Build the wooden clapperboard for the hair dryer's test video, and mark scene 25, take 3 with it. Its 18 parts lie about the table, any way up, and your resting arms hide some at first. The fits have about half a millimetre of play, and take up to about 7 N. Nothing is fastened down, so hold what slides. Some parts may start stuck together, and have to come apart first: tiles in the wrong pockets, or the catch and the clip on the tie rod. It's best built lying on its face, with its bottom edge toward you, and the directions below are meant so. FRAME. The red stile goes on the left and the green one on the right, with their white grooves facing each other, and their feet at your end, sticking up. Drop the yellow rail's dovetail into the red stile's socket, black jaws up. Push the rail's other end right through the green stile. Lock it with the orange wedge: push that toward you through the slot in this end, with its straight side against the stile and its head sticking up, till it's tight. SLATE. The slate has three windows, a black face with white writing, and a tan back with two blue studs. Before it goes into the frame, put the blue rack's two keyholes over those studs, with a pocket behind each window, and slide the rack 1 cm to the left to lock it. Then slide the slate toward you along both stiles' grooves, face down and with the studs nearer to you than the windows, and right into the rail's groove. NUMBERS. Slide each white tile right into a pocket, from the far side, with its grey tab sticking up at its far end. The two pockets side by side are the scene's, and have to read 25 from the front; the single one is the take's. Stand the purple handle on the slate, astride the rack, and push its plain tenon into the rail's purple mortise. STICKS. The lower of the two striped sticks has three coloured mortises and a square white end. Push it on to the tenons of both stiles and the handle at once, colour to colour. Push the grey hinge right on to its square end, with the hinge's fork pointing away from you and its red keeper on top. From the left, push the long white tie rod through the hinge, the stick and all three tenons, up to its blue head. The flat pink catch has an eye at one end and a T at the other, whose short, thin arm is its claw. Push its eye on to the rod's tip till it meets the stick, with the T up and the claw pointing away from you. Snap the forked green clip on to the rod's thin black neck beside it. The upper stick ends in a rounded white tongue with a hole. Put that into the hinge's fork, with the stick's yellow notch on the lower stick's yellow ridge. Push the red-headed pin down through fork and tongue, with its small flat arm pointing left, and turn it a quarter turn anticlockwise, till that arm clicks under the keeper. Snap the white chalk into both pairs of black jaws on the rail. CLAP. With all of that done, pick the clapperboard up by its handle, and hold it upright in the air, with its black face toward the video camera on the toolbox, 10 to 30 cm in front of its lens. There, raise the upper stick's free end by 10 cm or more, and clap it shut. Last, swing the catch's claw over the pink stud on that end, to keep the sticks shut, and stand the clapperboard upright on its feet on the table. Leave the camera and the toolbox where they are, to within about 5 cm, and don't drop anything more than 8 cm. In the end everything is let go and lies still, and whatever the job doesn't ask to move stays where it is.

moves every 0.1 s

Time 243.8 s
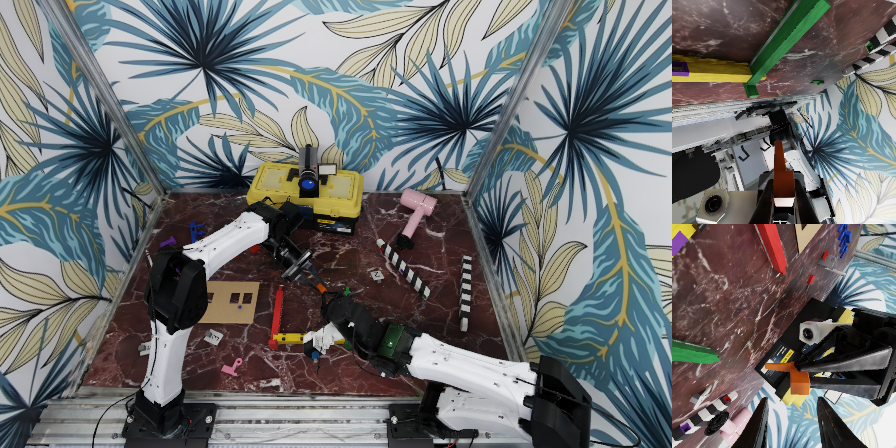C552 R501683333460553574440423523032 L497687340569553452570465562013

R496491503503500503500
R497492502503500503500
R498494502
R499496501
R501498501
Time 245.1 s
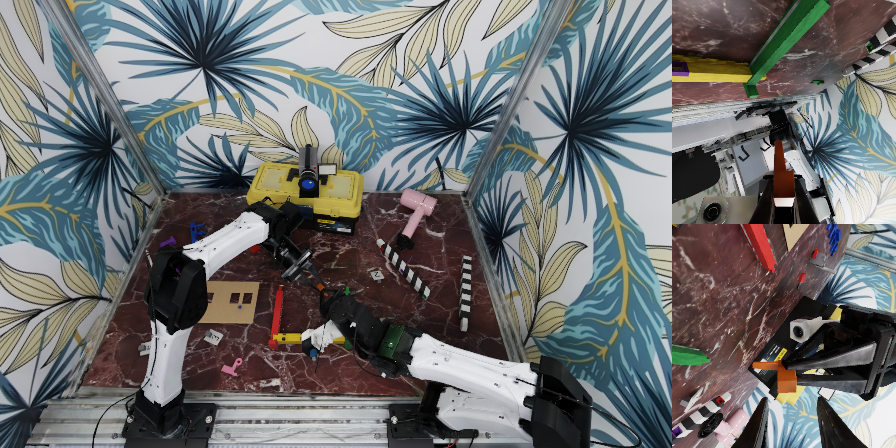C552 R500681334458550576443421520032 L497687340569553452570465562013

R495507509500501499500
R495508507
R494507506
R495504507501500500500
R494506508
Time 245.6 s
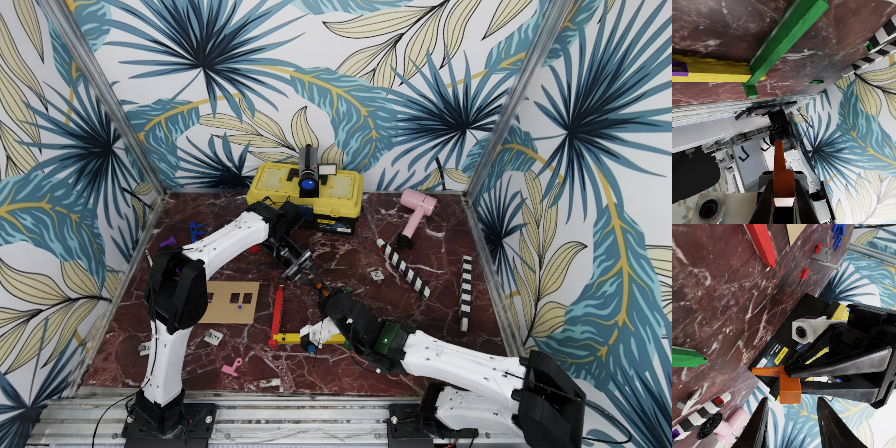C552 R499683336460550577442421521032 L497686340569553452570465562013

R493507508
R494507506
R495505504
R496503501
R496504500
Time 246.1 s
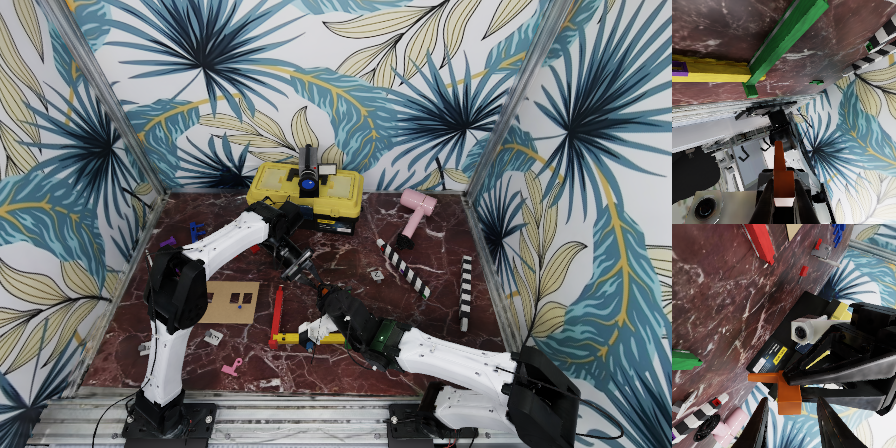C552 R498684338460549578443421520032 L497686340569553452570465562013

R496505500
R496505500499499499475
R497504500499499499475
R498502499499499500488
R498500499500499500493
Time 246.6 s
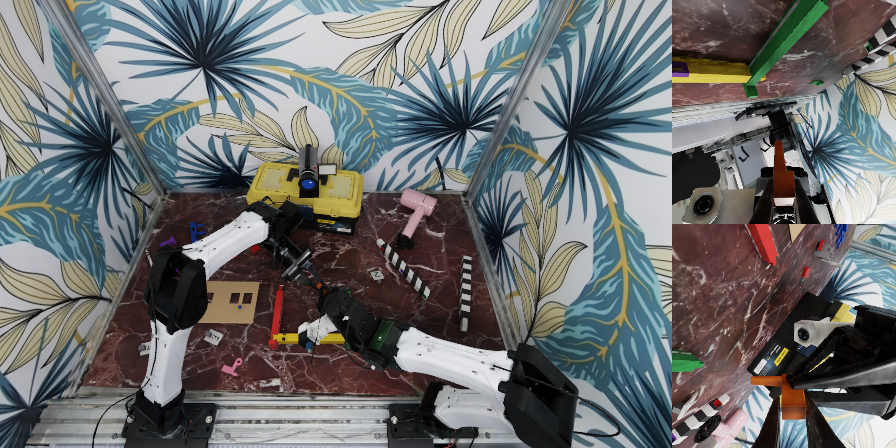C552 R498685339461549578442421521015 L497687340569554452570465562013

R498500499500499500493
R498500499500499500493
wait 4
L499500500500500500518
L499500500500500500518
L498499501500500500515
R501499501 L498499501
R502498502 L494496503
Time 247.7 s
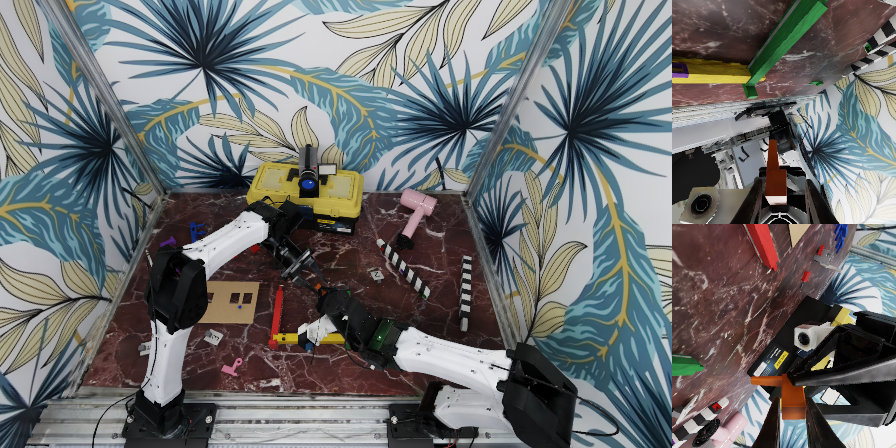C552 R497685338459550576442421520015 L497686341570554452570464562030

R502498502 L490493505
R502498501 L484490508
L482489509
L482490507
L486494502
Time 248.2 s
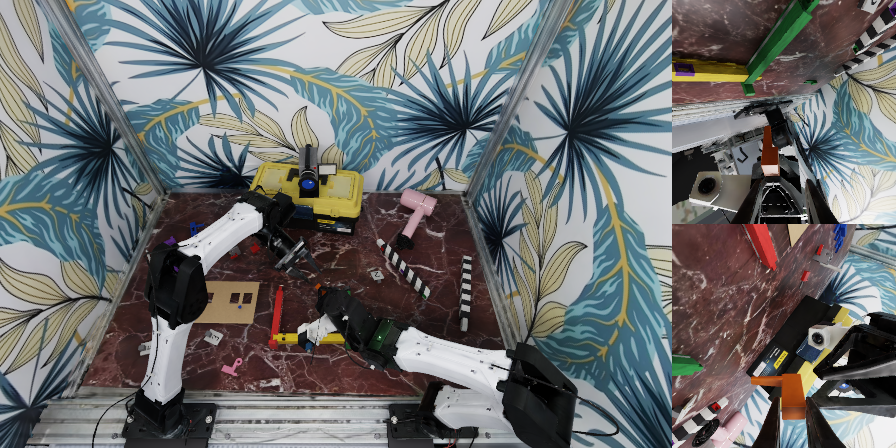C552 R497685338459550577442421520015 L493682345571553454569463562030

L488496499498501502500
L489497499498501502500
L489496501
L488496502
L488496502
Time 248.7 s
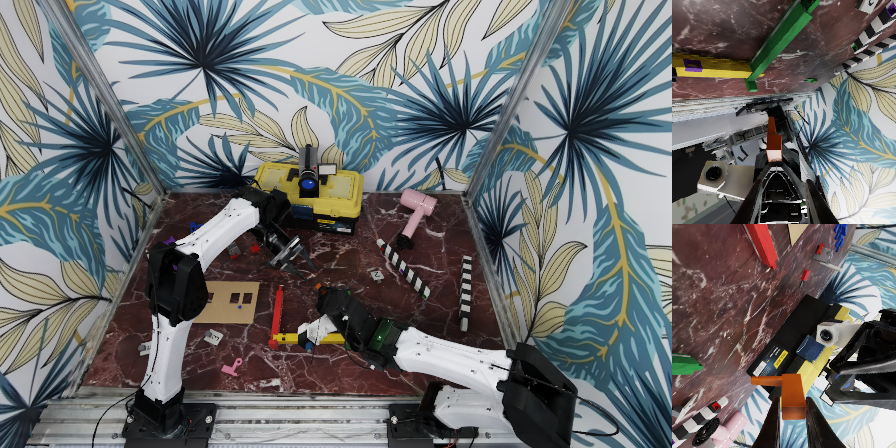C552 R497685339460550577442421520015 L491680346570553453569464562030

L489497502
L491498501
L493500499
L494501497
L495501497
